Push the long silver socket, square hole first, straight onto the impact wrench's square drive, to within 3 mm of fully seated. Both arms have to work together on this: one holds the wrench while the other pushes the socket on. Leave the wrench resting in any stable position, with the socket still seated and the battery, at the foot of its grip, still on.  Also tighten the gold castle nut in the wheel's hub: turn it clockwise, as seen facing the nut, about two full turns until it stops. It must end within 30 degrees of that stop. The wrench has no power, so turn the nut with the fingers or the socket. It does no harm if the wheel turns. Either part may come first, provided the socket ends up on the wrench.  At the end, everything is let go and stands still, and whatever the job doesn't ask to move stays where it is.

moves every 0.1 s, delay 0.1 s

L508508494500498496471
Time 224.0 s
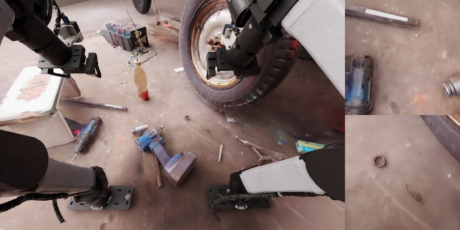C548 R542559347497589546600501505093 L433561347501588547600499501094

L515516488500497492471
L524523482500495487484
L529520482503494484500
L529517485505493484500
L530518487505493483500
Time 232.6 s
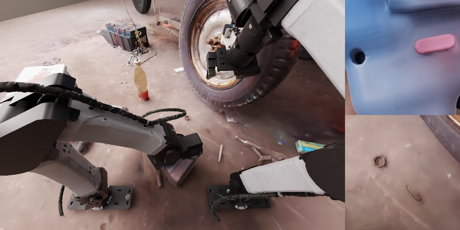C548 R542559347497589546600501505093 L491631318484587546581485557045

L507487513509500497490
L509479517512500496490
L511472521515500495490
L513466522516500495490
L514460523517499494490
L514455521516500495490
L514449518515500495490
L514442516514500495490
L512437513512499495490
L507436511510499496490
L502437508508499496490
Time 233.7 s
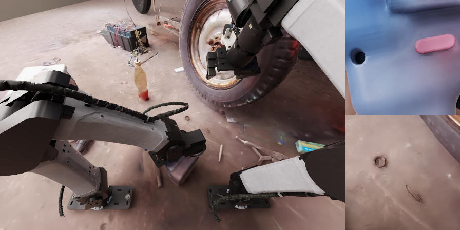C548 R542559347497589546600501505093 L493627317484588544581487557045

L498443507507499497490
L494448506506499499490
L496454508508499499490
L498457511510500498490
L501459514512499496490
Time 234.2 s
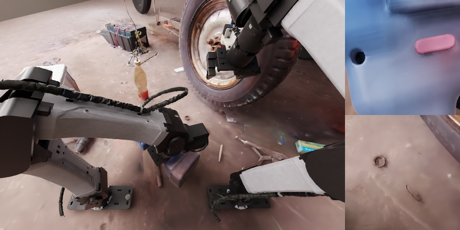C548 R542559347497589546600501505093 L492621315482591538582492557045

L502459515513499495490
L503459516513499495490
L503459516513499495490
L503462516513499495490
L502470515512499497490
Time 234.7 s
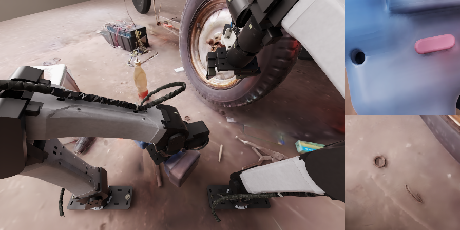C548 R542559347497589546600501505093 L492615316484590541582489557038

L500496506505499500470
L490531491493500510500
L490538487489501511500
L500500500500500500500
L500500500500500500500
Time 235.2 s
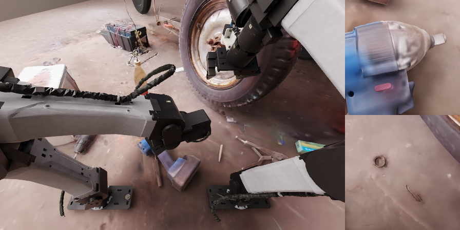C548 R542559347497589546600501505093 L493606321486583553581479555000

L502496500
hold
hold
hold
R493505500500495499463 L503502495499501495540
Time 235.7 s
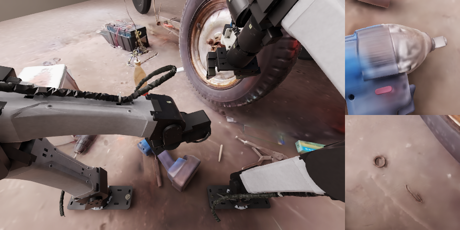C548 R542559347497589546600501505093 L492606322485583554580478555000

R486510500499490498463 L505504490499503491540
R476518500498482496479 L508507484500504484540
R469521499498477495500 L513509478499506479529
R465524500498473495500 L517511476499506476522
R463525501498472495500 L521511476498507474509
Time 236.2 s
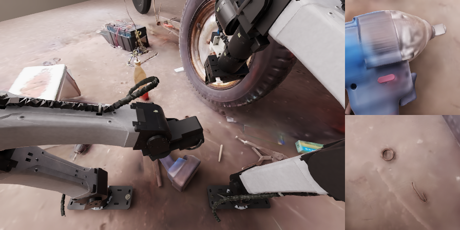C548 R537564347494590544598497518056 L492607319495582556580470552060

R462525503498472495500 L521510478497506476500
R461526503498471495500 L521508481497505478500
R461526502498471495500 L518505487497504484500
R462526501498471495500 L515503491497503489500
R461526500498470495500 L512502494497502493500
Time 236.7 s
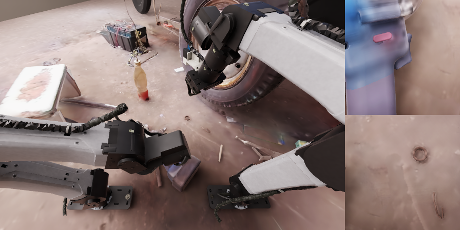C548 R523574347486592536584492553056 L495611312518580557573451547068

R461526500498470496500 L510502494497502495500
R461527499497470495500 L507502494496502496500
R462528498497470495500 L506503494496502497500
R462528497497470495500 L505503495497502497500
R462527497497470496500 L503502497498501498500
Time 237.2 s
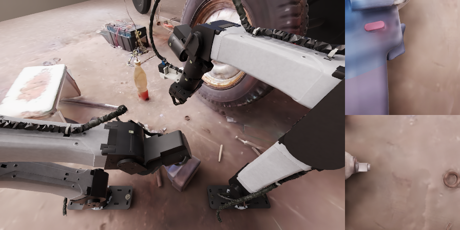C548 R509585348482595527560489579056 L497611311521581555572449547068

R462526497497470496500 L502501498
R461525497497470496500
R461521498497470497500
R460519498498469497500
R461520497497469497500
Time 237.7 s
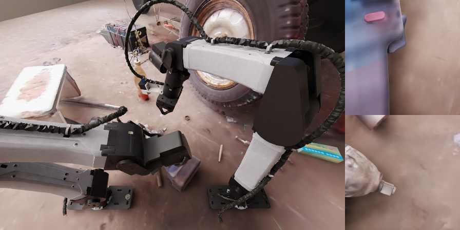C548 R496596349482597515528490595056 L498611310523581554571449547068

R461522496497469496500
R462523495496469496500
R466523494496471496500
R477516492496478497500
R481514491495480496500
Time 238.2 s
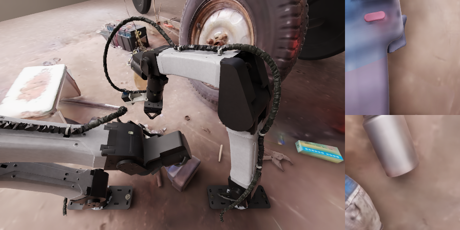C548 R482605351483598508496491600056 L498611310523581554571448547068

R483511491495482497500
R483512491495483497500
R488514488494485496500
R493511488494488496500
R494509489495490496500
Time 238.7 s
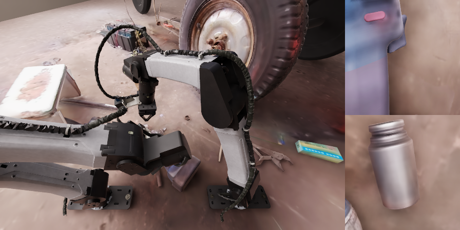C548 R474609352484599505475492597056 L498611310523581554571448547068

R495508489495491496500
R494508488494491496500
R494509489494492496500
R495510488494492496500
R497509488494493496500
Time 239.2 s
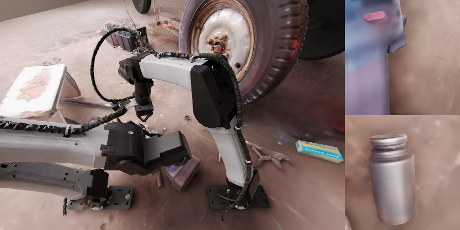C548 R470611352486599503467492594056 L498611310523581554571448547068

R499507488494494497500
R501505488495496497500
R502504488495497498500
R502504489495498498500
R502504489495498498500
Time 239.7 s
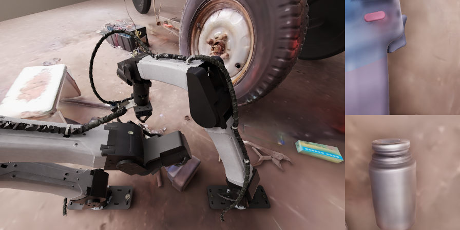C548 R469612352486599502464493593056 L498611310523581554571448547068

R502504490495498498500
R502504492496498498500
R501503496
hold
hold
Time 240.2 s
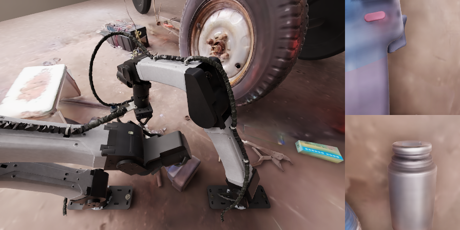C548 R470614349489599497461499592056 L498611310523581554571449547068

R499498501
hold
hold
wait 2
R501504504497501505500
R501508506493502509500
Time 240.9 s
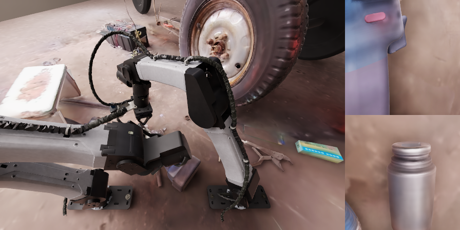C548 R470613349488599496461499592056 L498611310523581554571449547068

R501513509490502513500
R503514512489503515500
R501513513489503517500
R498513511489502518500
R493517503490500513500
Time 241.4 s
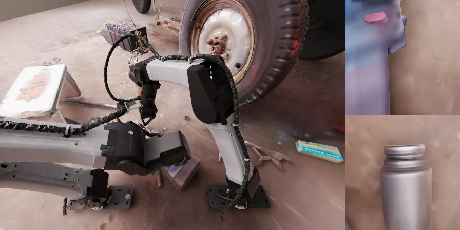C548 R471618352474596485464505593056 L498611310523581554571449547068

R490523497492498507500
R489528493493497502500
R490529491494497499500
R490522492496497500500
R490516494498497500500
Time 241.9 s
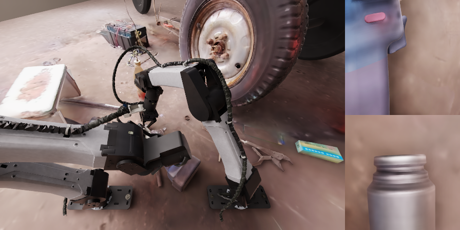C548 R470627351471592475463513592056 L498611310523581554571449547068

R491510497
R492509499500499501500
R494507500
R495506500
R496503501
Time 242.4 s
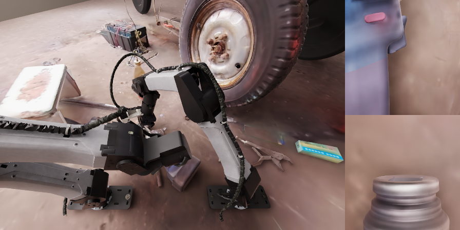C548 R468632349472592473461515591056 L498611310523581554571448547068

R496502501
R497501501
R497501501
R497502501499500501460
R497501501499500501460
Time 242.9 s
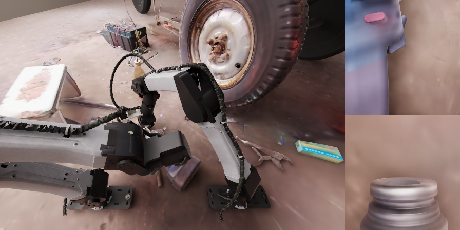C548 R467632349472592473461515591048 L498611310523581554571448547068

R498502502500500501461
R497502502501500502461
R497502502501500501461
R499502501
R499502501
R499502501
R499502501
R499490503502500503490
R500479505504500505490
R511475514504496504490 L500506500499500504500
R523472522504491503490 L500512500498500507500
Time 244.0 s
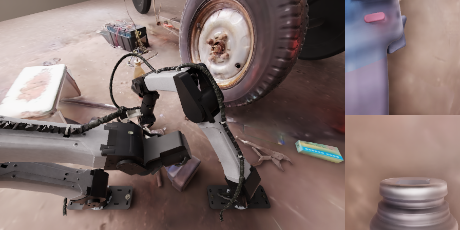C548 R467632349472592472461516591040 L498611310523581554571448547068

R525470522504490502490 L499514500498500508500
R535473524502489499490 L498520500497499512500
R543481518499487496490 L498524501497499514500
R545487511497486493490 L498525501497499515500
R550490509497486493490 L494527504496497515500
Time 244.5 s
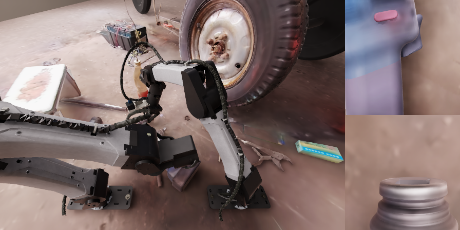C548 R474626361470592475450507586040 L498618310511585552578460549068

R553489508498486493490 L493527508496495515500
R550488506498487494490 L494526509496494514500
R549488503498487495490 L493523509497494512500
R546489498498488495490 L493518507497495509500
R543490493498489495490 L493514507498495507500
